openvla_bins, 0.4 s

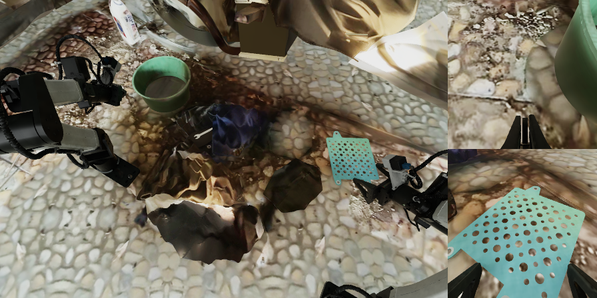R 448 77 751, -44 -46 77, 86 -45 23, 94. L -364 -203 867, 26 -24 93, 94 29 -18, 9. Camera 718, -2 -47 -88

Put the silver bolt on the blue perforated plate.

123 123 131 127 128 127 254 128 128 128 128 128 128 18
